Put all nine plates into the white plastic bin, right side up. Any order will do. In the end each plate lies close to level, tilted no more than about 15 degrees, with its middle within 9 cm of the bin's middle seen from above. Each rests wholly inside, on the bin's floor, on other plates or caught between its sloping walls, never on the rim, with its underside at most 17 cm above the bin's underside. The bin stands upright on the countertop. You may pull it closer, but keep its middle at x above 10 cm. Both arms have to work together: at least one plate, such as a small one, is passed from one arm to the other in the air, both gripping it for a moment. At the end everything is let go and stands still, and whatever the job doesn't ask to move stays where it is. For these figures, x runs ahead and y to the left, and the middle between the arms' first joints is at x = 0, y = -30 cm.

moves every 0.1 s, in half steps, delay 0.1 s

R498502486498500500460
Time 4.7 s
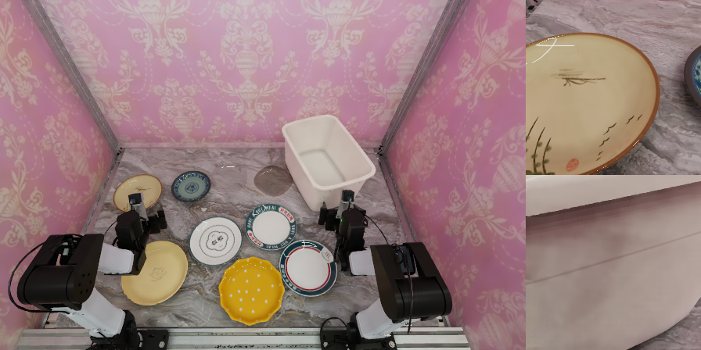C552 R566700375509535593600498491093 L404706375485539591599503516093

R497506471496498501460
R496514442487498506460
R495520426480496511474
R495520436482496511484
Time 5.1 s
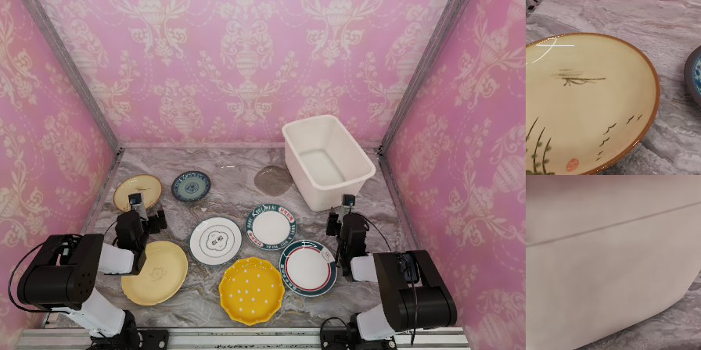C552 R566701368508538592600499491032 L404706375485539591599503516093

R488526431473492518500
R484532420461488524500
R486526429466490522500
R486524429462488530500
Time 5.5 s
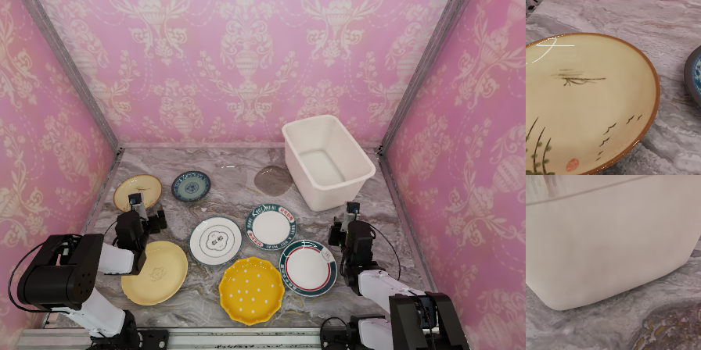C552 R565700360502544590600505495029 L404706375485539591599503516093

R480532427453484534500
R481516426454484541500
R473494432460482542500
R471492434460480544500
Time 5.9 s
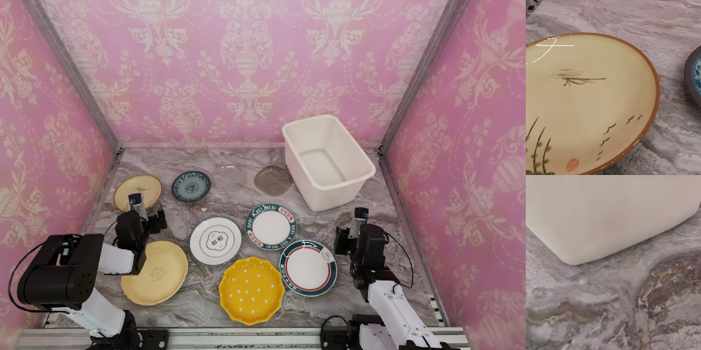C552 R565700351491557582598519497029 L404706375485539591599503516093

R470498430458478543500
R470498430458478543500
R468492429462476544500
R465488431464476542500
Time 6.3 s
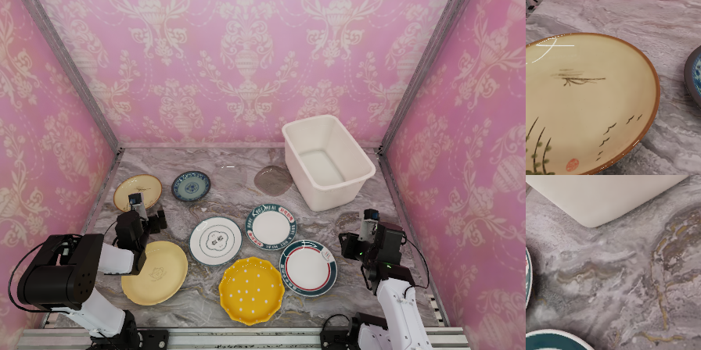C552 R564698343476567570593538496029 L404706375485539591599503516093

R467486433466474543500
R465486433466474543500
R467484435468474543500
R467484435468476543500
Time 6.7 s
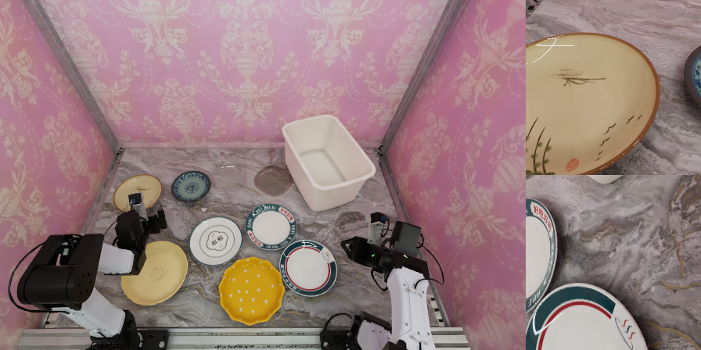C552 R564696335459571557584553494029 L404706375485539591599503516093

R469484436470476543500
R470482440472478544500
R472484442474478544500
R475492447474480542500
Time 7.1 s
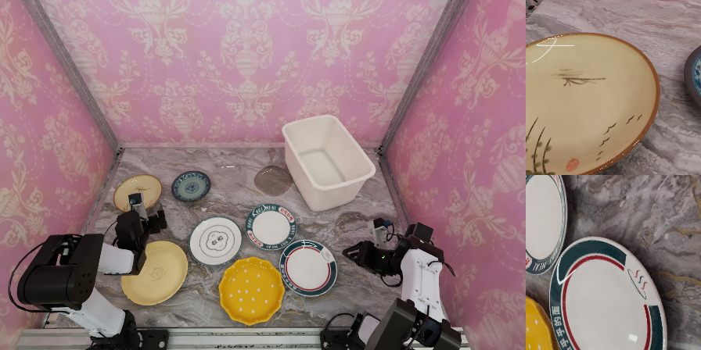C552 R563697328443571541574566489029 L404706375485539591599503516093

R478496453479482539500
R480492466487486530500
R482490476492490525500
R485490483495494519500
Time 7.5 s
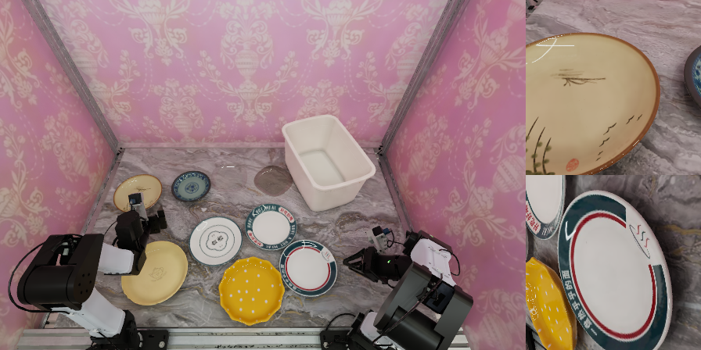C552 R562700322430566528564575485029 L404706375485539591599503516093

R486494487495498519500
R486496487493500519500
R484498487493500519500
R484500485491500519500
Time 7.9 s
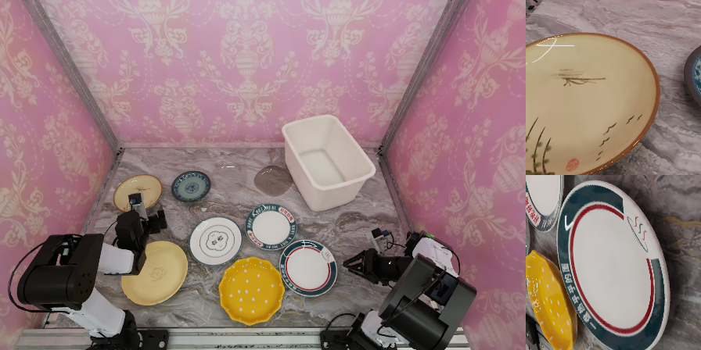C552 R562701321428564526563576485029 L404706375485539591599503516093

R484500485493500517500
R484494487495500515500
R486492489496502513500
R485488491496502513500
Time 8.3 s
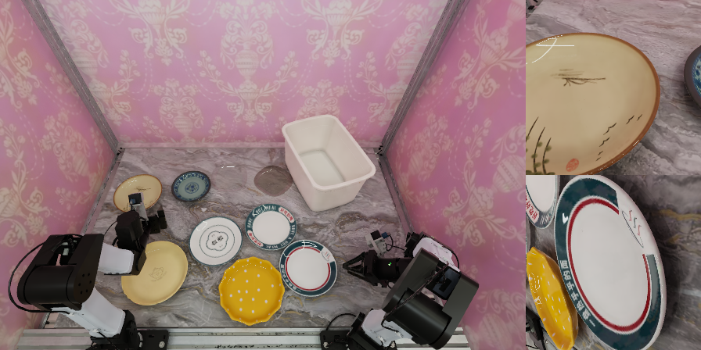C552 R562703320426563524561578483029 L404706375485539591599503516093

R485488491496502513500
R485488491496502513500
R485488491496502513500
R485488491496500511500
R487490492496500510500
R491492494497500508500
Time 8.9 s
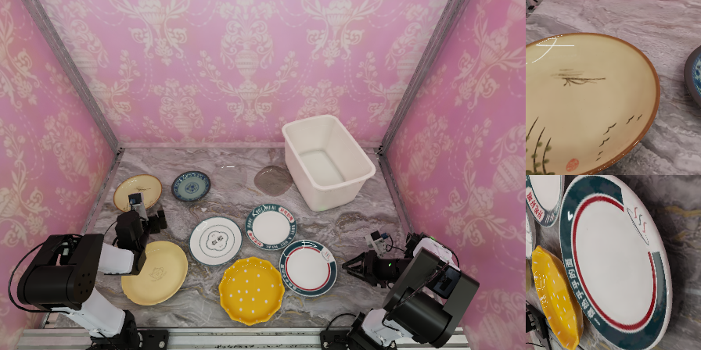C552 R561702320424561524558579482029 L404706375485539591599503516093

R495496495
R496498497
hold
hold
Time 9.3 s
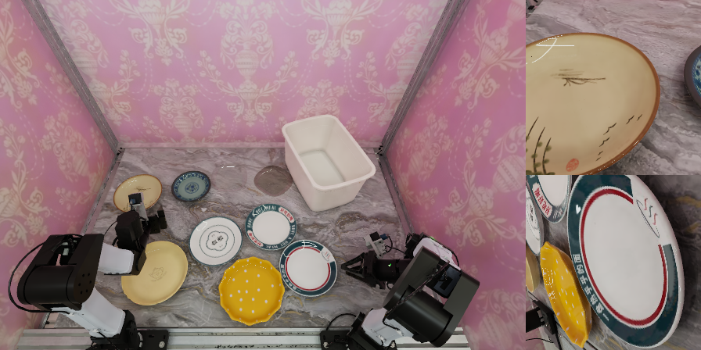C552 R560701319423559524555581481029 L404706375485539591599503516093

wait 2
R502530511505500495500
R503558519508500491500
R505554519507500493500
R505560519507500493500
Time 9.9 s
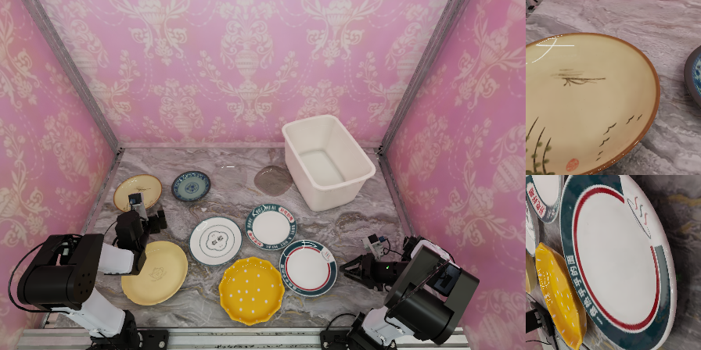C552 R559705319422559524555581481029 L404706375485539591599503516093

R505562517507502493500
R500558512503502496500
R500548512
R501536518505502495500
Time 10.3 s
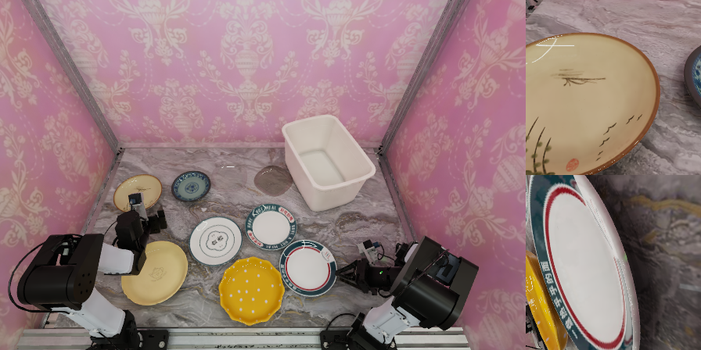C552 R558714319422558524555581480029 L404706375485539591599503516093

R497532518505502495500
R493526519503504496494
R488522520502504498494
R486516520502504498493
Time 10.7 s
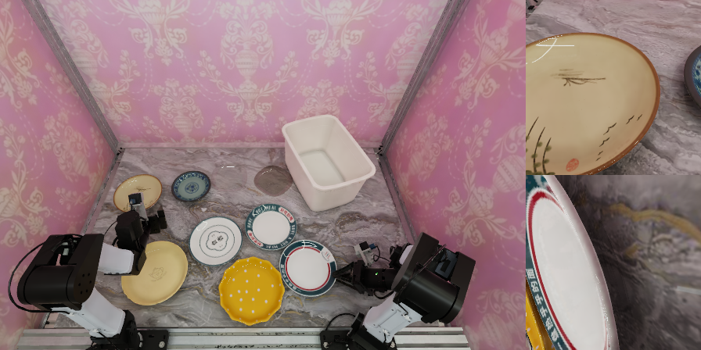C552 R556718319423559524556581481023 L404706375485539591599503516093

R485512518
R489508514502502498500
R494504513503500496500
R502504513503500494480
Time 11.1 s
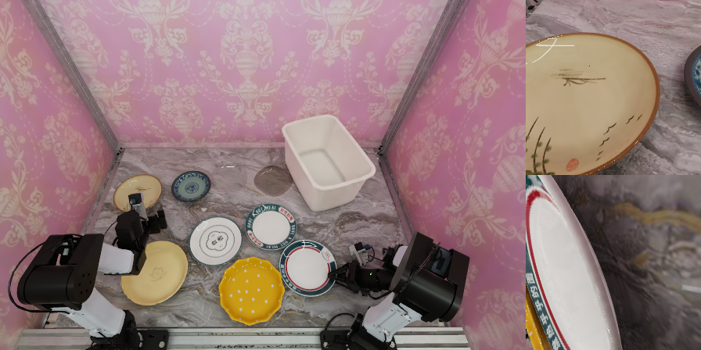C552 R553719320422558523554582480020 L404706375485539591599503516093

R504504511505500495480
R504504511505500495494
R509510508502498490494
R509510508502498490494
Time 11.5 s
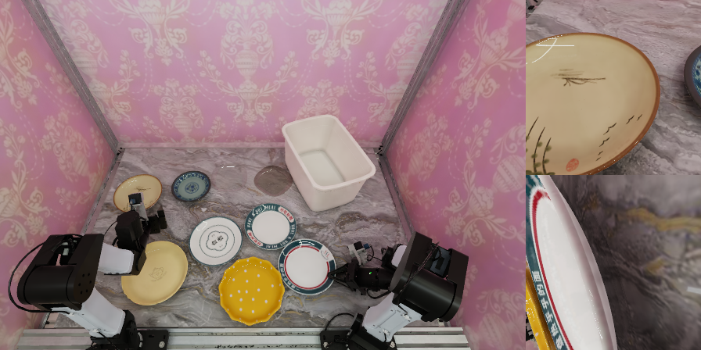C552 R553718320421556524552583480006 L404706375485539591599503516093

R504490503503498496494
R500470498503498505494
R501452496502498511494
R501438496501500516495
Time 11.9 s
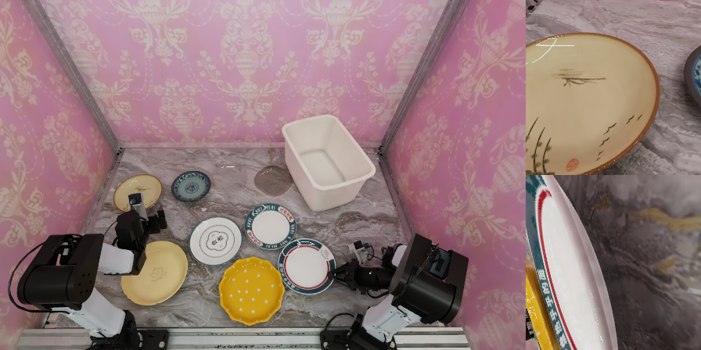C552 R553717320420556524553583482006 L404706375485539591599503516093

R497416504502506521495
R492398511502510523495
R488378524505516519495
R483362538507524519495
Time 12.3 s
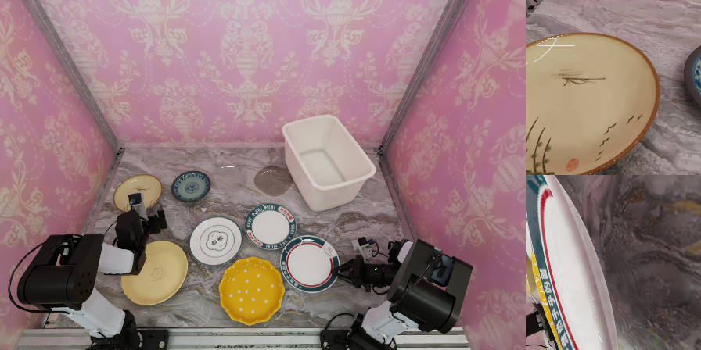C552 R554707321420555525552583482006 L404706375485539591599503516093

R480368543511524518495
R478382543513520519495
R481418529508514522495
R484444520504510521495
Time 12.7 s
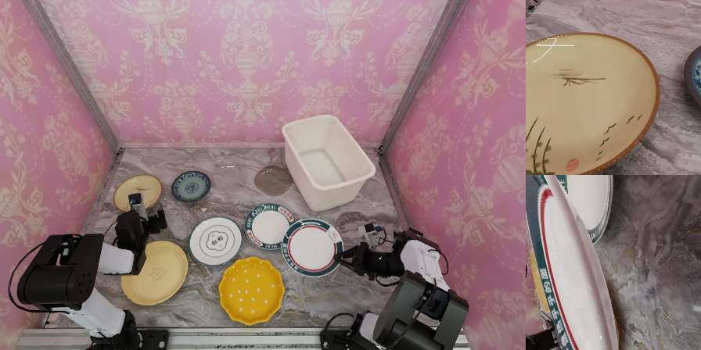C552 R554695326424555534553583484006 L404706375485539591599503516093

R489458514504508521495
R489460514507506517495
R489462516509504516495
R491462517509504516495
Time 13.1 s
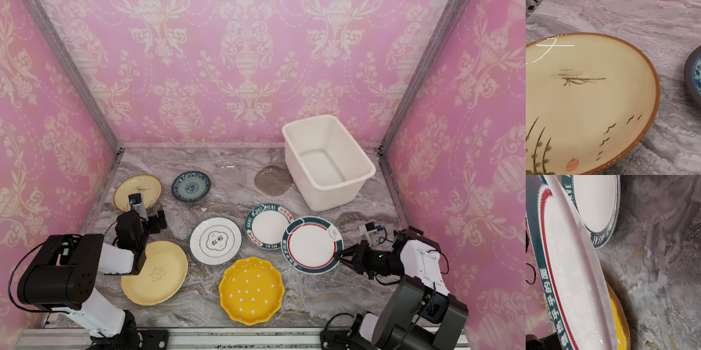C552 R553693326423554534550584480006 L404706375485539591599503516093

R491464515510504514495
R494470513510502512495
R495480507506502509495
R497490506505500505495
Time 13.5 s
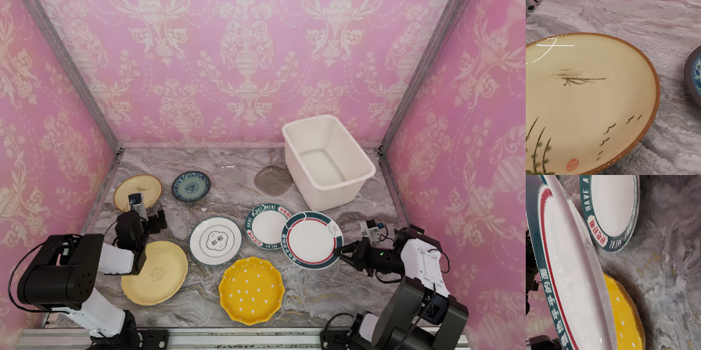C552 R552690328421549537546587482006 L404706375485539591599503516093

R500496502
hold
hold
hold
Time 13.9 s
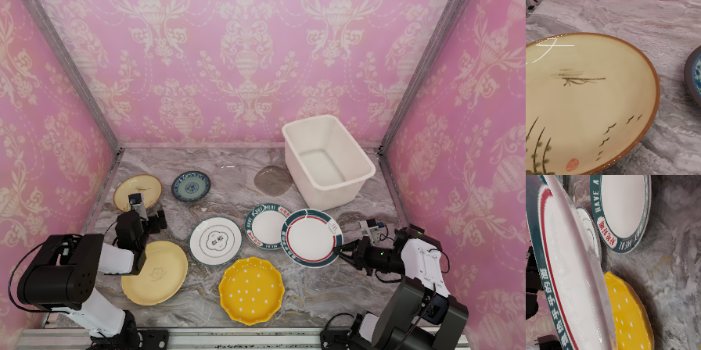C552 R552688328420547538544588483006 L404706375485539591599503516093

hold
R501480518496516499495
R502458537492530501495
R498424559496546499495
